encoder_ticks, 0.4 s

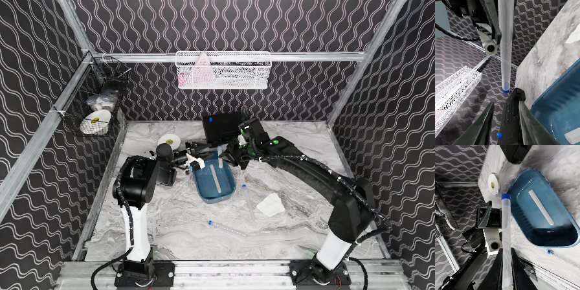R joints 37 101 89 -34 -21 73, 353 30 218, 30 67 -67, -34 -59 -74, 12. L joints -9 121 55 75 65 54, 426 85 165, 27 -96 6, -43 -18 -88, 41. Camera -120 54 886, 62 0 -78, -1 -100 0
2464,3196,3060,1660,1813,2879,12,1950,3430,2674,2903,2790,2666,41

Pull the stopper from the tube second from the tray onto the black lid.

2464,3196,3060,1660,1813,2879,0,1950,3427,2674,2903,2790,2666,42
